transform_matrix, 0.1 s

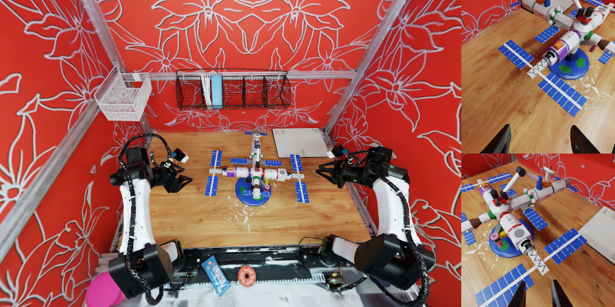R 262 -275 262, 57 65 -51, 75 -66 0, 26. L 253 256 254, 48 -63 -61, -79 -61 1, 59. Camera -148 96 863, 64 -2 -77, -3 -100 1
right matrix: 0.340 0.747 0.571 0.262 0.375 -0.665 0.646 -0.275 0.862 -0.005 -0.506 0.262; gripper: 0.026
left matrix: 0.383 -0.791 0.477 0.253 -0.476 -0.612 -0.631 0.256 0.791 0.015 -0.611 0.254; gripper: 0.059

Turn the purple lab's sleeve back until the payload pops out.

left matrix: 0.328 -0.768 0.550 0.263 -0.425 -0.640 -0.640 0.267 0.844 -0.024 -0.536 0.261; gripper: 0.060
